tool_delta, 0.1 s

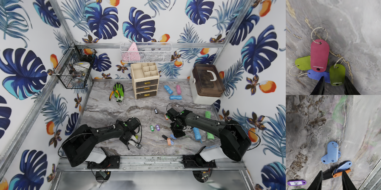R 231 835 299, 1 100 -5, 25 -5 -97, 33. L -94 877 279, 5 100 8, -61 10 -79, 33. Camera 892, 0 79 62, 100 0 0

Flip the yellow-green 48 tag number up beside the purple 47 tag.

R500500500500500500501 L499504503498500500481
